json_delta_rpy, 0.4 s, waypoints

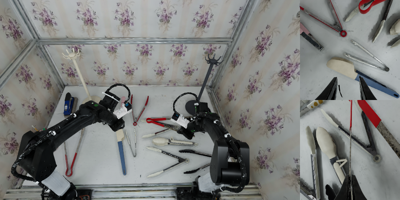R 300 -243 104, 25 49 -84, 87 -49 -3, 4. L 318 78 151, 26 -31 -91, -76 -65 1, 36. Camera -136 -58 891, 65 -2 -76, -2 -100 2

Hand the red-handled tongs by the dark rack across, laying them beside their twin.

{"right": {"position": {"x": -1.9, "y": 54.6, "z": 8.0}, "rotation": {"roll": 1.9, "pitch": -1.4, "yaw": 14.7}, "grip": 0.00}, "left": {"position": {"x": -21.0, "y": -6.6, "z": 21.7}, "rotation": {"roll": -2.1, "pitch": -2.0, "yaw": -6.5}, "grip": 0.38}}
